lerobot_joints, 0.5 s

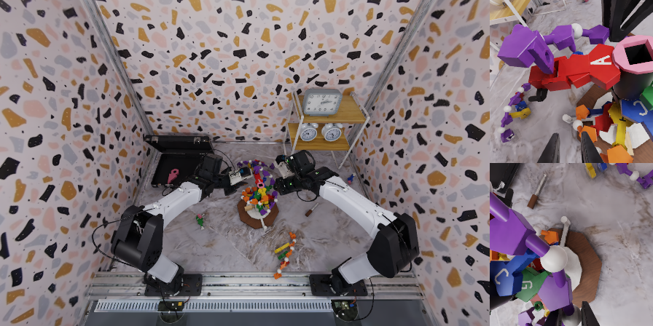R joints 29 88 73 -42 -10 10, 327 -89 174, 38 39 -84, 43 -88 -22, 15. L joints -24 90 60 -10 33 46, 350 49 177, 37 -76 -53, -92 -23 -30, 20. Camera -129 62 879, 64 -2 -77, 0 -100 2
{"right_j1.pos": 28.8, "right_j2.pos": 88.2, "right_j3.pos": 72.8, "right_j4.pos": -42.1, "right_j5.pos": -9.7, "right_j6.pos": 9.6, "right_grip.pos": 16, "left_j1.pos": -24.0, "left_j2.pos": 90.0, "left_j3.pos": 59.7, "left_j4.pos": -10.0, "left_j5.pos": 33.0, "left_j6.pos": 45.9, "left_grip.pos": 22}

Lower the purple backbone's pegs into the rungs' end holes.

{"right_j1.pos": 28.7, "right_j2.pos": 88.6, "right_j3.pos": 72.2, "right_j4.pos": -41.8, "right_j5.pos": -9.2, "right_j6.pos": 9.8, "right_grip.pos": 0, "left_j1.pos": -24.0, "left_j2.pos": 90.0, "left_j3.pos": 59.7, "left_j4.pos": -10.0, "left_j5.pos": 33.0, "left_j6.pos": 45.9, "left_grip.pos": 22}
